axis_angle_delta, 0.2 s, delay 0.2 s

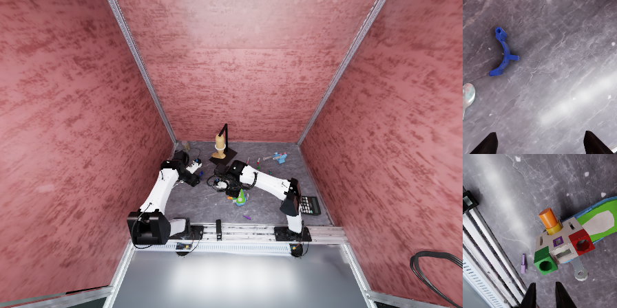R 170 32 163, -3 0 -100, 94 -33 -3, 17. L 256 279 167, 26 -18 -95, -52 -86 2, 74. Camera -130 52 873, 64 0 -77, 1 -100 1

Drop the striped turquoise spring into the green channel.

right position: 0.2 0.0 0.3; rotation: -0.74 -0.67 0.06 0.2; gripper: 1.6
left position: 0.0 0.0 0.0; rotation: 0.20 -0.75 -0.63 0.1; gripper: 7.5
